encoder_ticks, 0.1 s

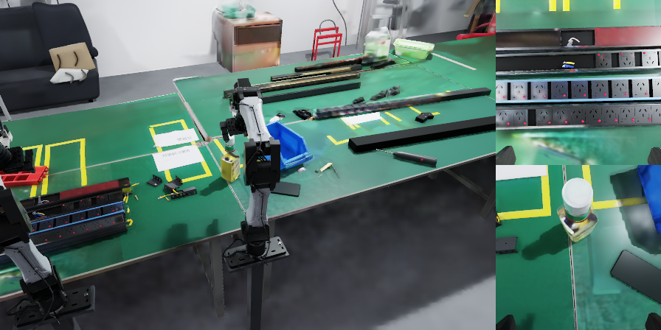R joints -10 77 91 -75 -4 -8, 300 -348 277, 48 0 -87, -1 -100 0, 95. L joints 14 76 98 -84 6 10, 272 356 307, 48 1 -88, 2 -100 0, 95. Camera -720 -31 938, 76 -26 -59, -32 -95 1
1937,2925,3078,1196,2000,1959,95,2204,2912,3157,1096,2120,2167,95

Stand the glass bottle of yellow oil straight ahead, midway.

1969,2924,2997,1356,2034,2020,95,2204,2912,3157,1096,2120,2167,95
